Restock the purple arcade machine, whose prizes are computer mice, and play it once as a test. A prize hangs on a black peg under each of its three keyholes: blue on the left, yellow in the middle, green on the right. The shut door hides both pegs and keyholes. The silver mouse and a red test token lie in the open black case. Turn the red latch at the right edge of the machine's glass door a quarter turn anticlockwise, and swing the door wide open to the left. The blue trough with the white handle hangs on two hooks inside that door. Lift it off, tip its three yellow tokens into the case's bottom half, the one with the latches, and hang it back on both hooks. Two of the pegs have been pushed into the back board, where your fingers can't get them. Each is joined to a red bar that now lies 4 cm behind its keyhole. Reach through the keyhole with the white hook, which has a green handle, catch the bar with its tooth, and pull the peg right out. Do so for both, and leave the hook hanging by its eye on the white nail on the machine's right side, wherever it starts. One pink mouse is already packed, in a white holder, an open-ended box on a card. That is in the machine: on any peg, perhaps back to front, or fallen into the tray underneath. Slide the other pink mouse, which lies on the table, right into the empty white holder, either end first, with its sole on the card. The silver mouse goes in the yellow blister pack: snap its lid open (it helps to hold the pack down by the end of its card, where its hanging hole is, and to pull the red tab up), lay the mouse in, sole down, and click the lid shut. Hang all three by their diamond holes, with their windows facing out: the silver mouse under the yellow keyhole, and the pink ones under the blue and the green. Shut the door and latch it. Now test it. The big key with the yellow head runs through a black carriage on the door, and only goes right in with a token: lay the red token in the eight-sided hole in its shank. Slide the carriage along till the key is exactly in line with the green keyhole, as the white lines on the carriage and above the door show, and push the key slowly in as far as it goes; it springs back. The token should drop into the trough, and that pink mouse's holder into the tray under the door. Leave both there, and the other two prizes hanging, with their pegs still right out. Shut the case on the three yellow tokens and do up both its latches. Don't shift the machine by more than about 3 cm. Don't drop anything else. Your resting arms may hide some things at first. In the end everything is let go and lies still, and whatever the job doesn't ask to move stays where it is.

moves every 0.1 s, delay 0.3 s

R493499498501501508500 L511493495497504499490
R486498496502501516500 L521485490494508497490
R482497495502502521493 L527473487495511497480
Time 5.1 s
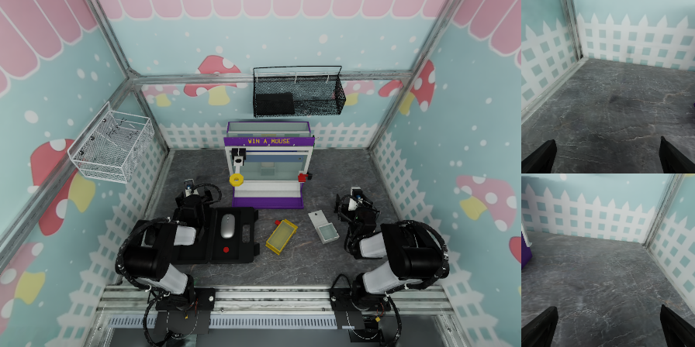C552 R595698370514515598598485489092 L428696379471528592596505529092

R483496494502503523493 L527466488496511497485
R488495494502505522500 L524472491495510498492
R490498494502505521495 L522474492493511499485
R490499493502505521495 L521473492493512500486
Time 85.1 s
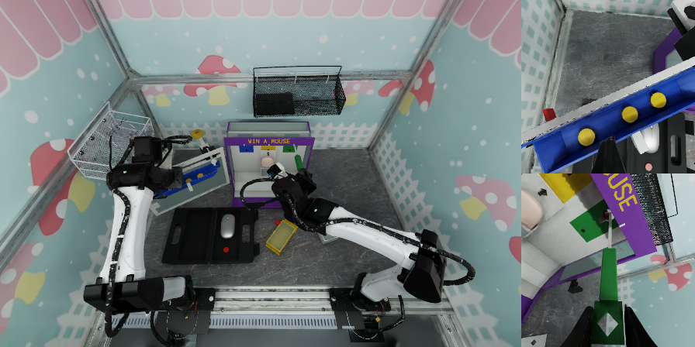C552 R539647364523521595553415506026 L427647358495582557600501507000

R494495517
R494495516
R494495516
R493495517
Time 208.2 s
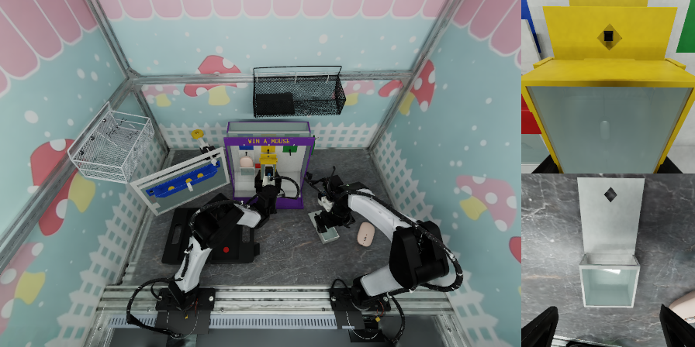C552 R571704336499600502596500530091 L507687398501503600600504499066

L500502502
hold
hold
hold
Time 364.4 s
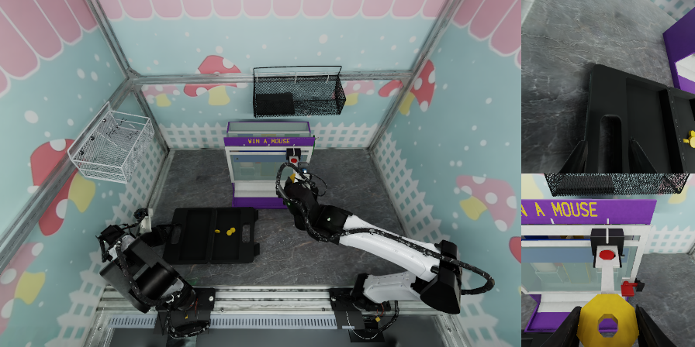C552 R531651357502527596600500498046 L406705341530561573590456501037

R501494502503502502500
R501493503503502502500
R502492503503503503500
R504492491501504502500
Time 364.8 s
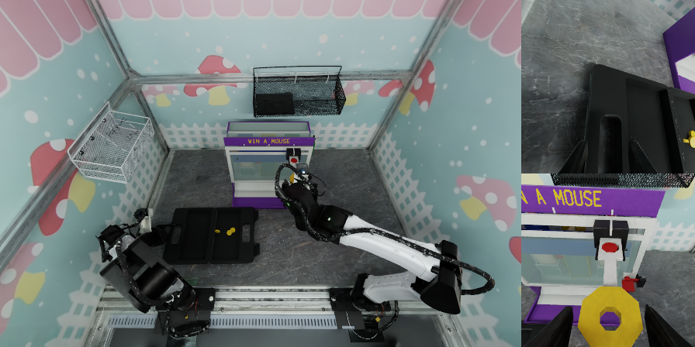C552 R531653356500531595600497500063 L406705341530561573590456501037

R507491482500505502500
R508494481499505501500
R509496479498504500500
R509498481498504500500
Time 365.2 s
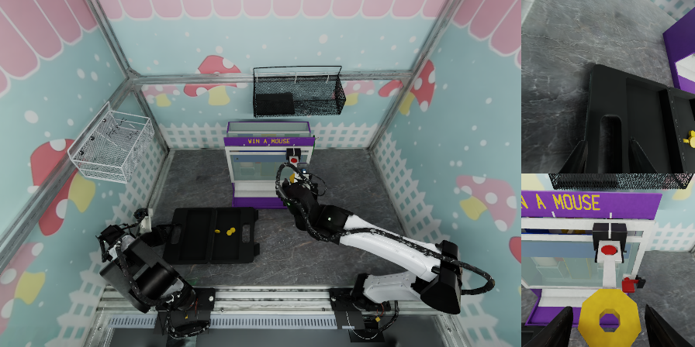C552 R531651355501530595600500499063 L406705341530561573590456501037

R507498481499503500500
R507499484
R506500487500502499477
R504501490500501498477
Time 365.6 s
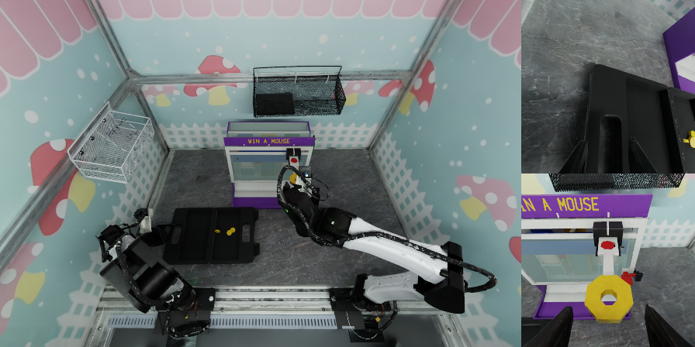C552 R531650350502531595600501498063 L406705341530561573590456501037

R502502490500500498487
R501502490
R500502490501499498500
R502501493501500499460
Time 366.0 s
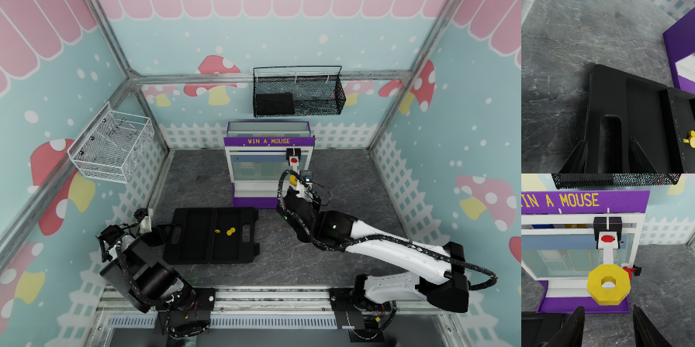C552 R531650346502532595600501498041 L406705341530561573590456501037

R504501496501501499460
R505502497501502498483
R504503497
R504503497
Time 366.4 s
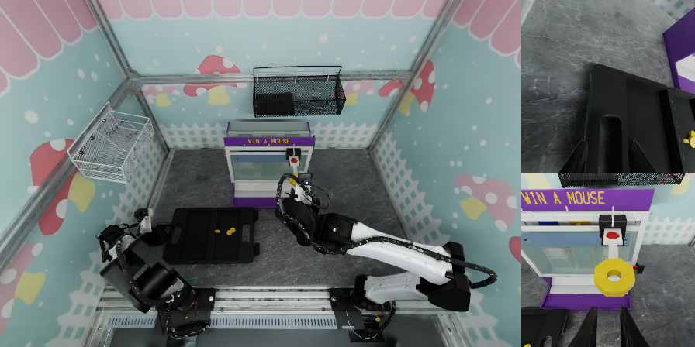C552 R530650344500532595600502500000 L406705341530561573590456501037

R504504498
R504504498
R503504499
R502504499
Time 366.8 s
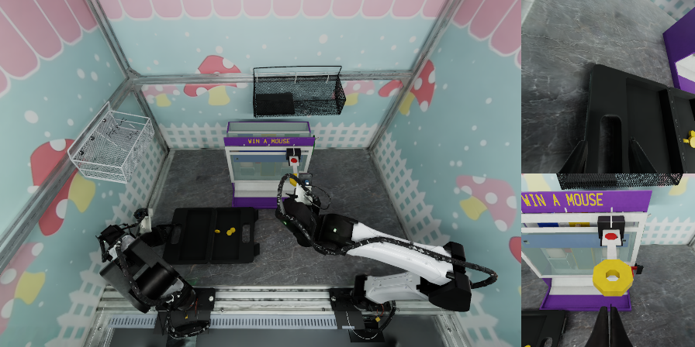C552 R530650344501531595600501499000 L406705341530561573590456501037

R501504499
R501503499
hold
hold
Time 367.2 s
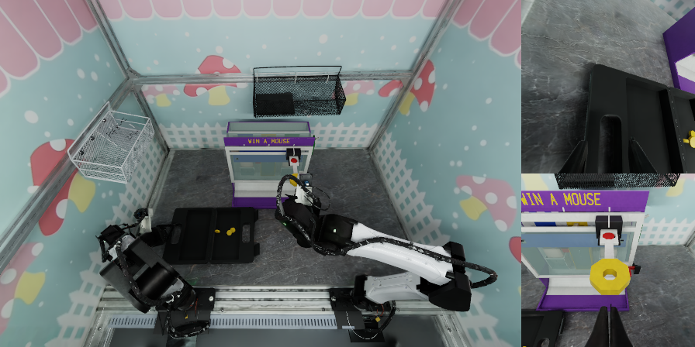C552 R531650344502531595600500498000 L406705341530561573590456501037

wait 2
R498501504499499500500
R497502508
R496502511499497500500
R494503511499497500500
R494505512498497499500
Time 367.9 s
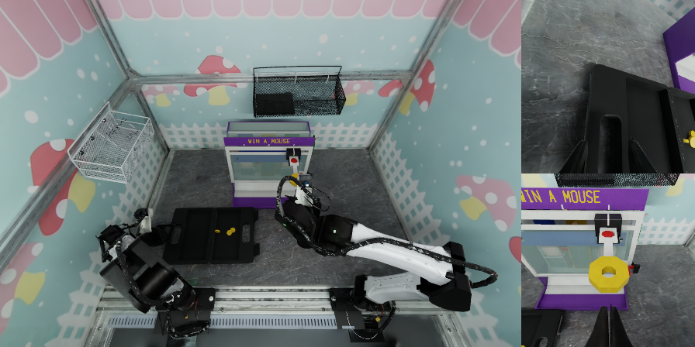C552 R531651343502531595600500498000 L406705341530561573590456501037

R493505512498497499500
R493506512498497499500
R492507513498497498500
R492508514498497498500
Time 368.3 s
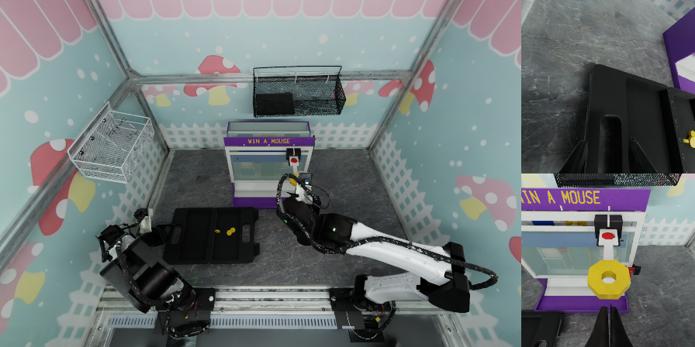C552 R531651346502531595600500498000 L406705341530561573590456501037

R492507512498497498500
R492506513498497499500
R492505515498497499500
R492505514
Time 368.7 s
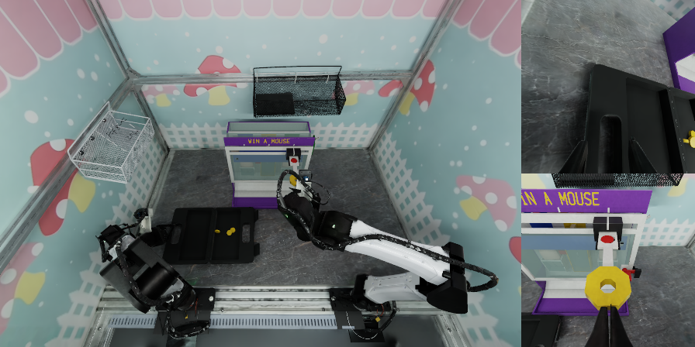C552 R531651348502531595600499498000 L406705341530561573590456501037

R492504516
R492502517499498500500
R492502515
R492500516
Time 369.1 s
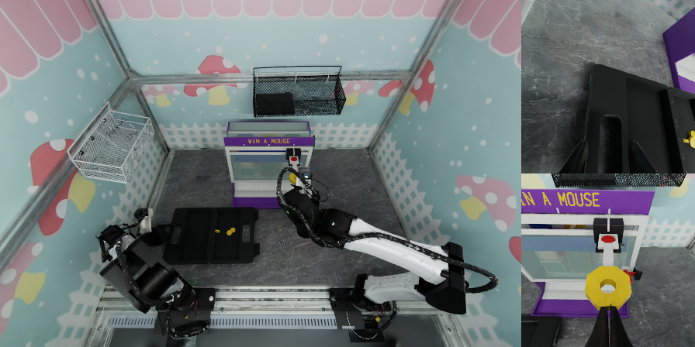C552 R531651350501532595600499499000 L406705341530561573590456501037

R493499518
R493498517
R493498518
R493498519
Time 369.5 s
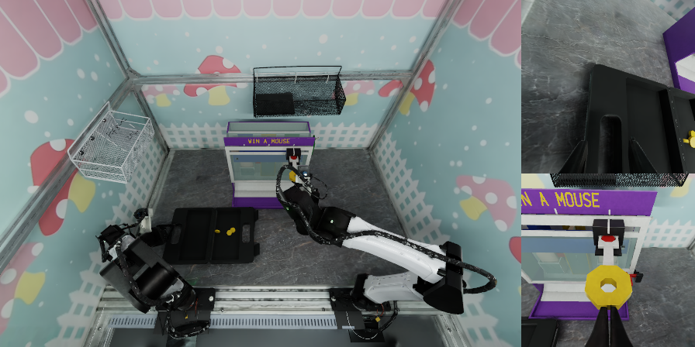C552 R531652353501532595600499499000 L406705341530561573590456501037

R493497517
R493497518
R493497519
R493497517
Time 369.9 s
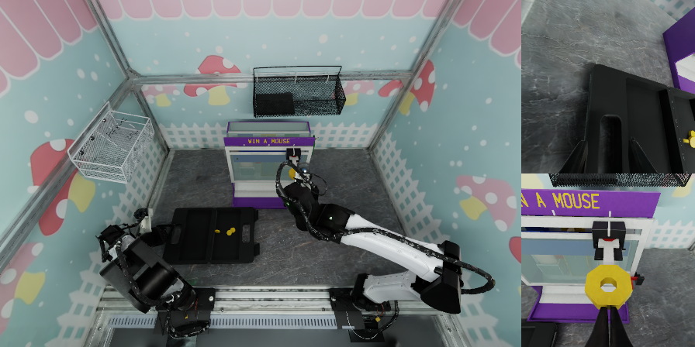C552 R531652356501532595600499499000 L406705341530561573590456501037

R493497519
R494497520
R494497518
R494497519
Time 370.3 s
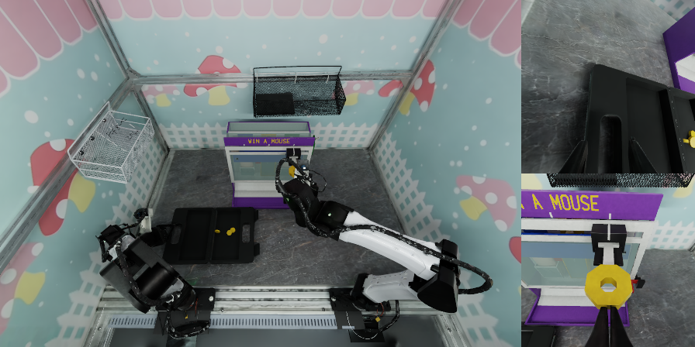C552 R531652358501533594600498499000 L406705341530561573590456501037

R494497520
R494497518
R494497520
R494497522
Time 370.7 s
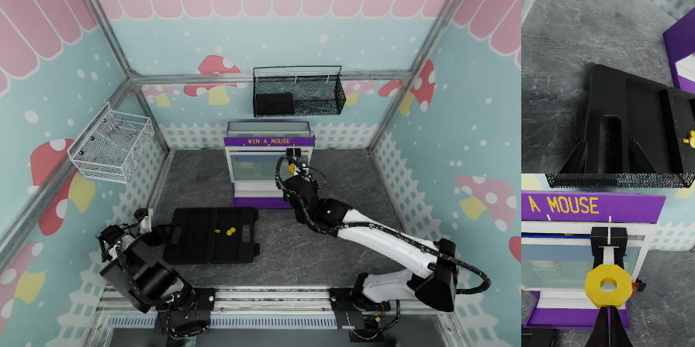C552 R531652360501533594600498499000 L406705341530561573590456501037

R494497520
R494497521
R495497522
R495497521
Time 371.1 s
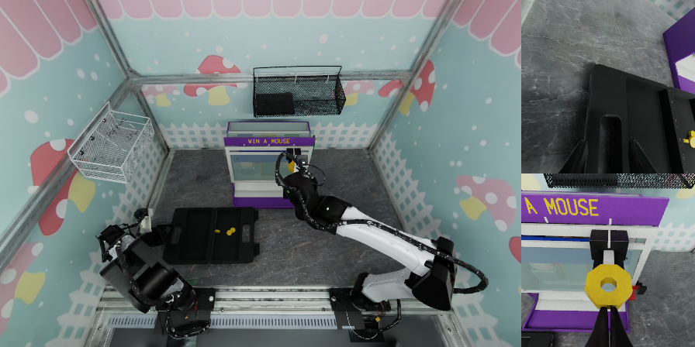C552 R531652363501533594600498500000 L406705341530561573590456501037

R495497522
R495497523
R495497522
R495497522
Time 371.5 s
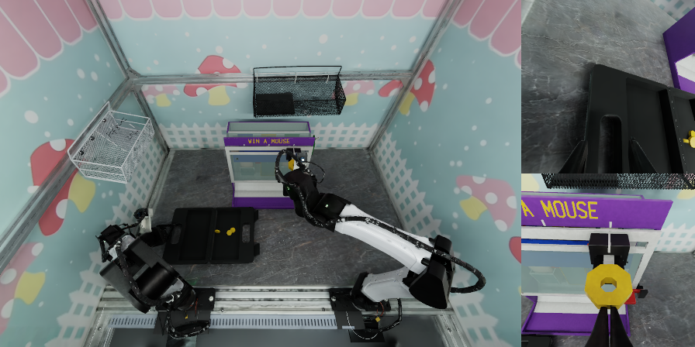C552 R531652365501534594600498500000 L406705341530561573590456501037

R495497522
R495497523
R497495521502500503500
R499493519503501503500
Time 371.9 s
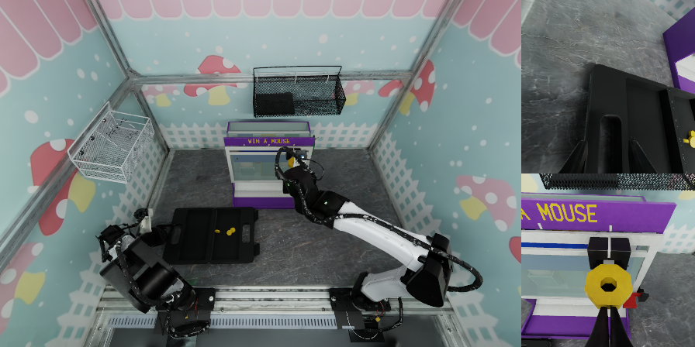C552 R532652367501534594600498500000 L406705341530561573590456501037

R499493516503501503500
R499493515502501503500
R499493515502501502500
R499493515502501502500
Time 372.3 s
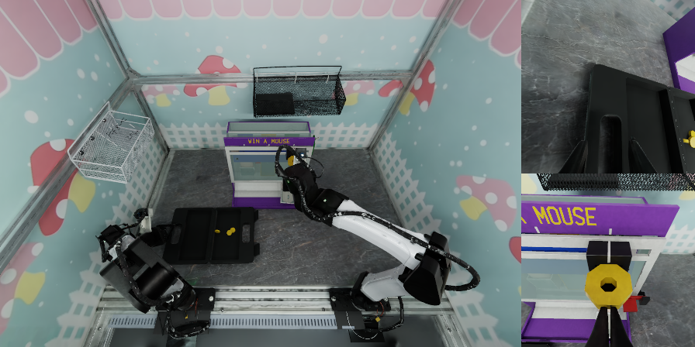C552 R532652369501534594600498500000 L406705341530561573590456501037

R499493515502501502500
R499493515503501503500
R499493515503501503500
R499493515503501503500
R499493515503501503500
R499493515503501503500
R502496502502502502500 L495506503501501499500
R506498489502504502500 L491512505502503499500
R506499481502504501500 L490517506501503497500
R507499475502504501500 L490515507502503497500
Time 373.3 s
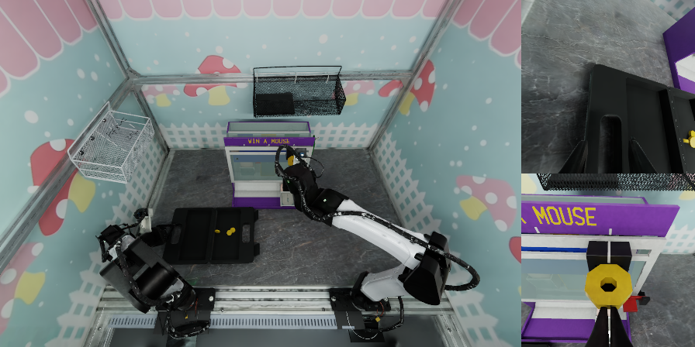C552 R532652369501534594600498500000 L406705341530561573589455501037

R504497474501502501500 L496510507503503497500
R505498475 L502509506502502495500
R505500475 L507509503501502494500
R504502474 L510510500500502493500
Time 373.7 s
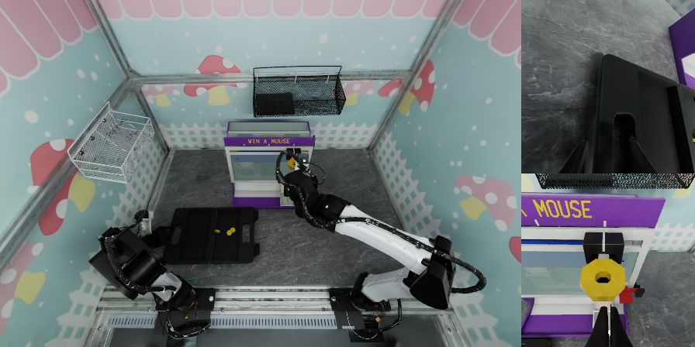C552 R533652362503532595600499497000 L404712341535562571587450501037

R504502474 L509507500501502495500
R505503475501503500500 L508504500501501496500
R505504474499502500514 L507502501502501497500
R503506473498501500505 L506501501501501498500
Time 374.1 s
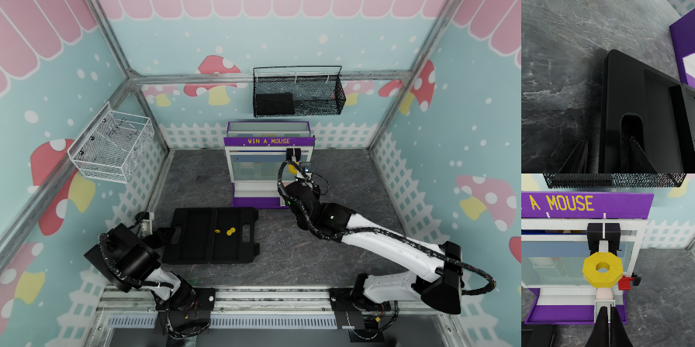C552 R532651353503532595600499498000 L405715341538561570584446501037

R507511473491498502510 L505501501
R511515474484496504505 L506501501
R517519479478495506522 L504501500
R517521483474493508517 L503501500
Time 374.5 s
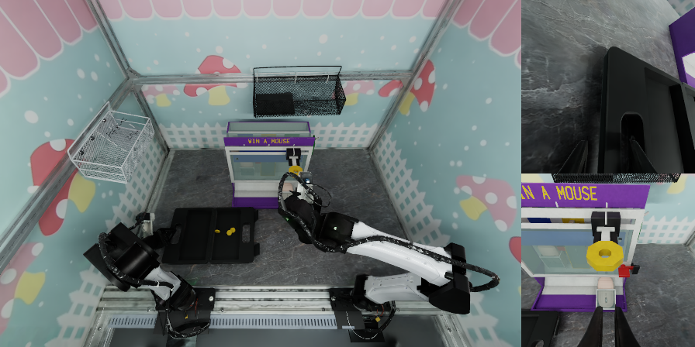C552 R532653344501534594600499499006 L406715341538560570584446501037

R511516489479495507509 L502501500
R508515490480494507516
R503514489481492506516
R503512490482492506509
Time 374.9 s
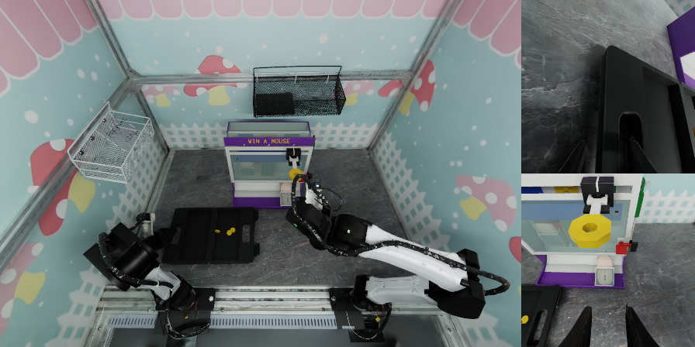C552 R539658338497551586600504501028 L406715341539559571583445501037

R502508492485493505500
R500505495488494504516
R500502498491495504516
R501499501493496504509
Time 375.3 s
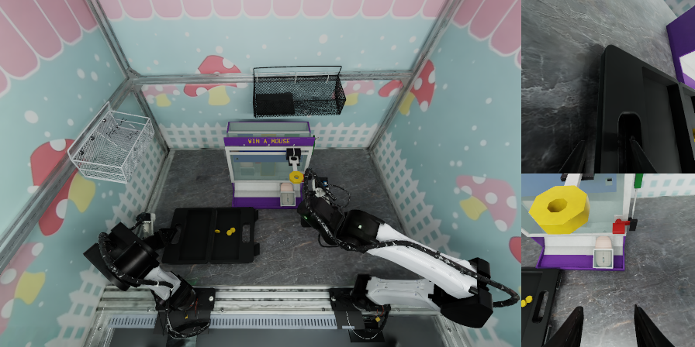C552 R542662336492562578600509503044 L407715341539559571583444501037

R502496502494496505500
R502496503495496504500
R500495503496496504500
R497495501497496503500
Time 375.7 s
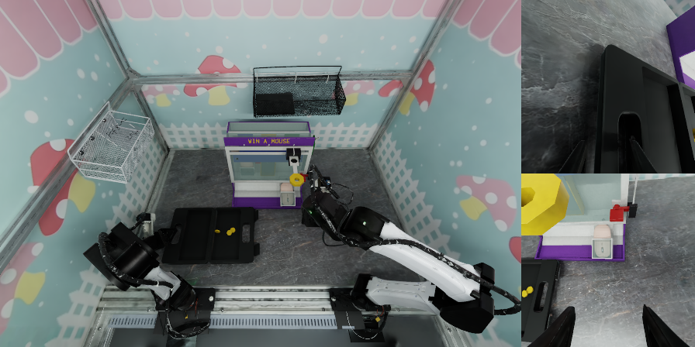C552 R544664335489569572599512503059 L407715341539559571583444501037

R495494500498496503500
R495493500499497502500
R495493501500497502500
R495492502500497502500
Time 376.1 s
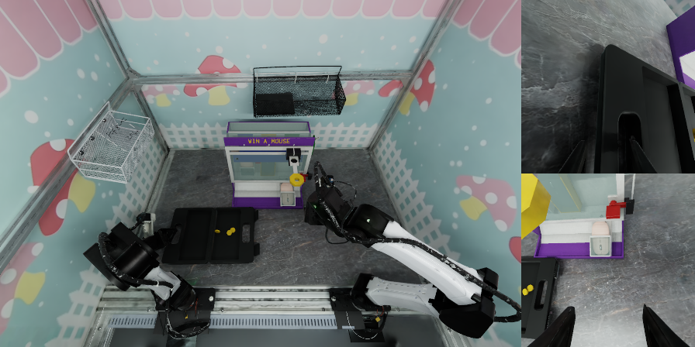C552 R545665335488571569599514503059 L407715341539559571583444501037

R496494502500498502500
R497496502
R498500501
R498501501
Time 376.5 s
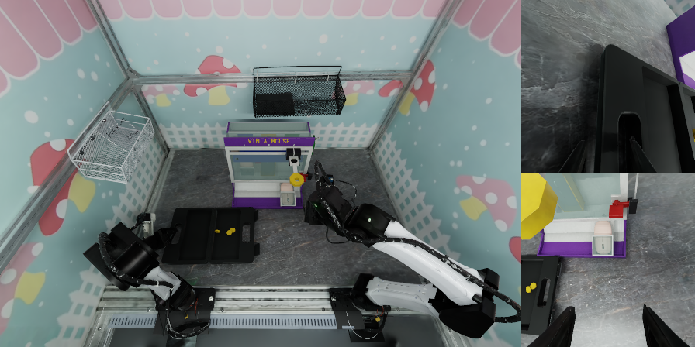C552 R545663335486571569599516505059 L407715341539559571583444501037

hold
hold
L500497500500500500494
L501495500501500501494
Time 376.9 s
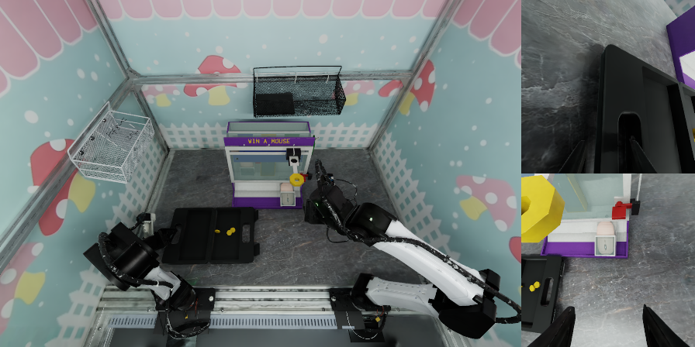C552 R544663335485571568599516506059 L407715341539559571583444501037

L503495500500500501492
L505496500500501500495
L504495500
L504495500
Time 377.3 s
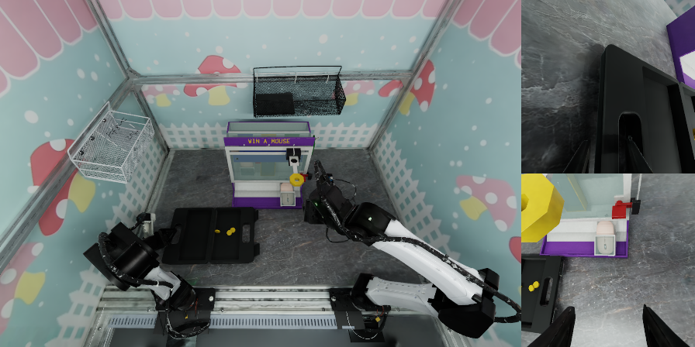C552 R544663336485571568599516506059 L406715341539559571583445501029

L502491500499500500500
L501486500498500501500
L502481499497500502500
L502478500498500502500
L503475500498500502500
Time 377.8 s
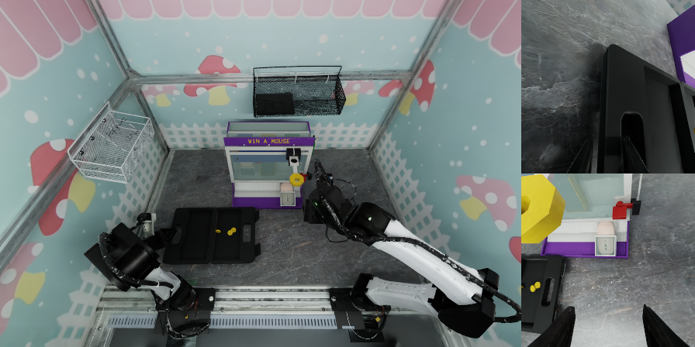C552 R544663336485571568599516506059 L407715341539560570584445501027

L504475499497500502500
L505473499497500503500
L506471499496500503500
L509471500498501504500
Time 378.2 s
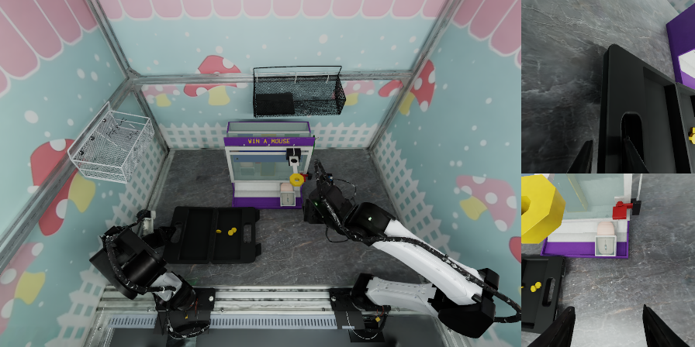C552 R544663336485571568599516506059 L408710341536563569586449501027

L511471501500502505500
L509479500501501503500
L505485500
L501491500
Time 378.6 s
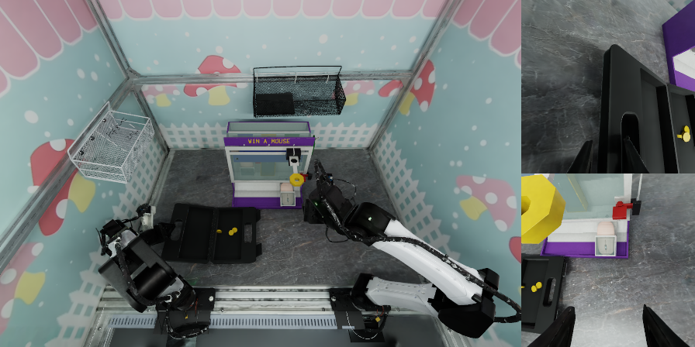C552 R544663336485571568599516506059 L410702341534566567589454500027

L500493500
L500492500
L500492500
L500493501
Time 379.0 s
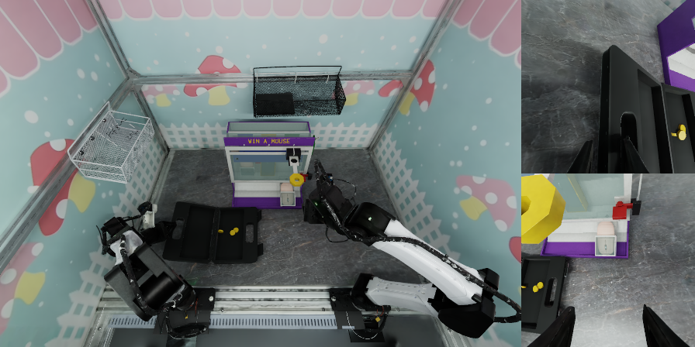C552 R544663336485571568599516506059 L411701341533566568589455500027

L499494501
L499496501
L498498501
L498499501
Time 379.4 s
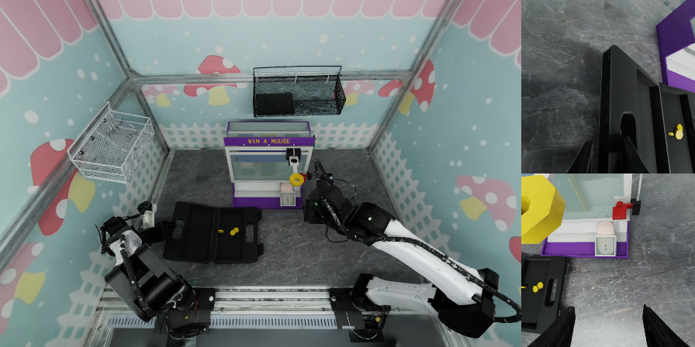C552 R544663336485571569599516505059 L411699341534566567589454501027

L498499502
L498499501
L498499501
L498499501
L498499501
L499500501
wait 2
L504494498497499502500
L507488496494498504500
L511480496493498507500
L512477496493497508500
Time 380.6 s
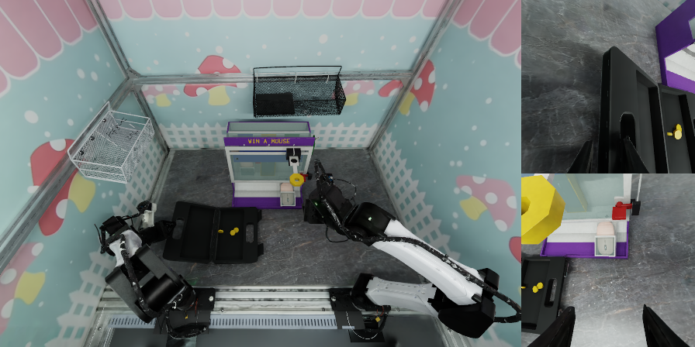C552 R544663336485571569599516505059 L411699341533566567589455501027

L515478495492496510500
L516479495492494511500
L518479495492492513500
L518480494492490514500
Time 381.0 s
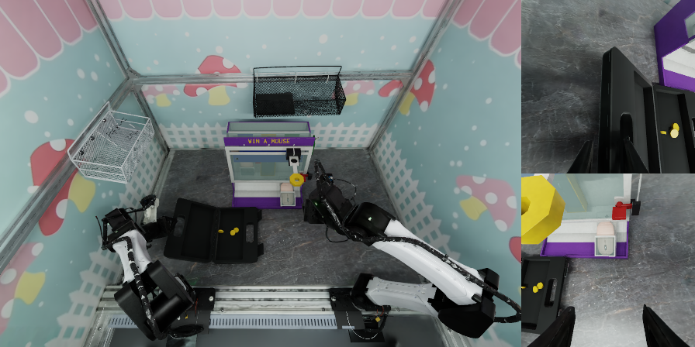C552 R544663336485571569599516505059 L415690341526571566594465501027

L521482495493488515500
L521485495493487517500
L524492497494487517505
L523498498493486517505
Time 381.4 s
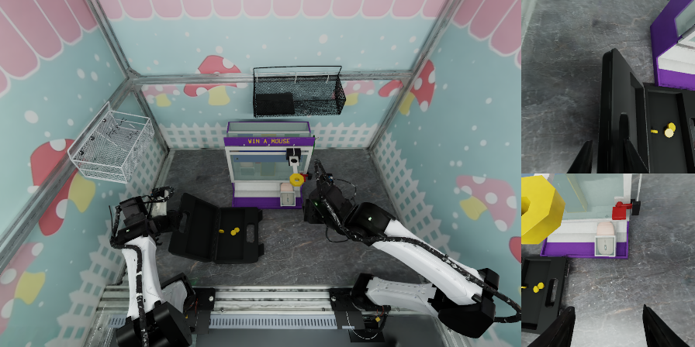C552 R544663336485571569599516505059 L425679342513575565598482500027

L509504497494485513500
L509507497495485513500
L511507498496487514500
L514501500499490513500
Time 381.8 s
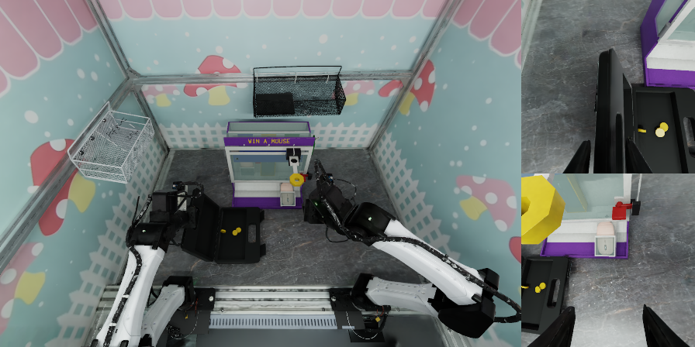C552 R544663336485571569599516505059 L440673342503576565600497498031

L518501502500491513500
L518503502500491514500
L515501503501492513500
L518504503502493514500
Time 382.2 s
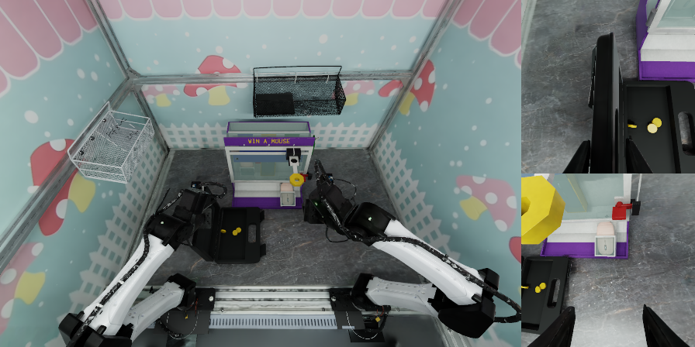C552 R544663336485571569599516505059 L448675341494579561600508500032

L519506504502493516500
L515505505503493516500
L518508505503494516500
L518510504503494517500
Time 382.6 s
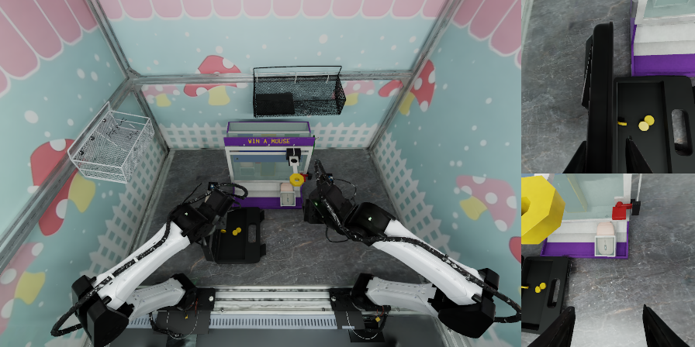C552 R544663336485571569599516505060 L458676340488579560599517498032

L513508505504495515500
L515513505504496516500
L514515504504496517500
L510511506504496516500
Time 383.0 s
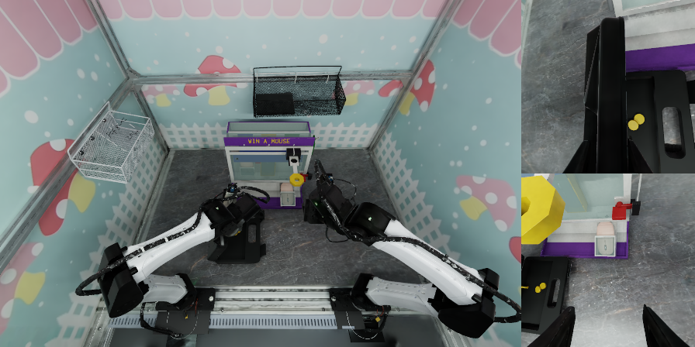C552 R544663336485571569599516505060 L471681340478579558596529496032

L511516505504497517500
L510516505504497517500
L504511505505497515500
L502513506505498515500
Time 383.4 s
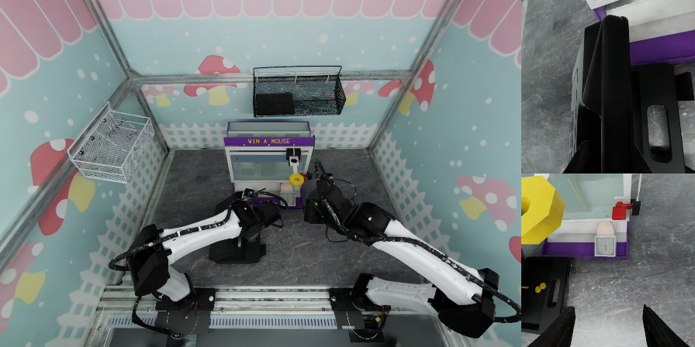C552 R544663336485571569599516505060 L479686340472578556593537496032

L499511505506498514500
L500510506505499514500
L498511506505499514500
L495508506505499513500
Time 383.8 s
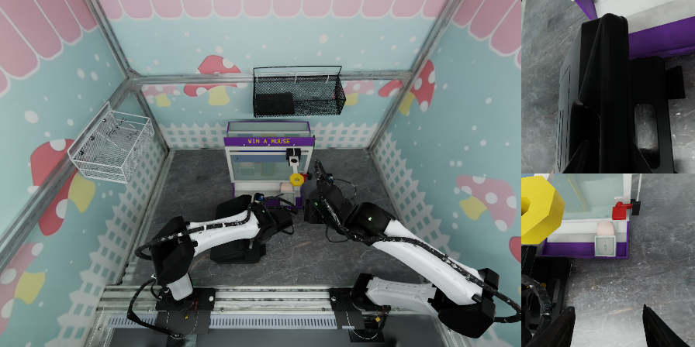C552 R544663336485571569599516505060 L485693340465576555590544496032

L494506506506499513500
L493504506506500513500
L492501506506500512500
L491499506506500511500
